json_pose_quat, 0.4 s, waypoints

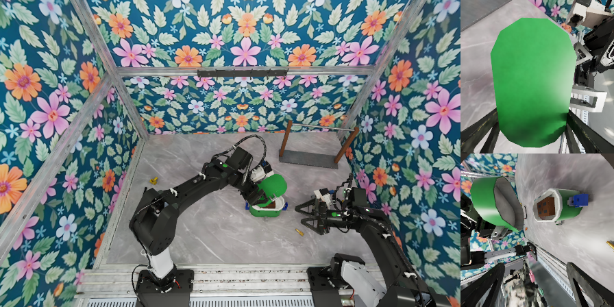R 178 -186 161, 29 85 -44, -15 -42 -90, 93. L 266 -47 168, -3 -69 -72, -90 -29 33, 82. Camera -114 71 888, 63 0 -78, -2 -100 -1
{"right": {"position": [0.178, -0.186, 0.161], "rotation": [0.522, -0.837, 0.141, -0.085], "gripper": 0.093}, "left": {"position": [0.266, -0.047, 0.168], "rotation": [0.326, 0.783, -0.497, 0.185], "gripper": 0.082}}

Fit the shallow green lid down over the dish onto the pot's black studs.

{"right": {"gripper": 0.094}, "left": {"position": [0.256, -0.037, 0.142], "rotation": [0.185, 0.741, -0.629, 0.142], "gripper": 0.041}}
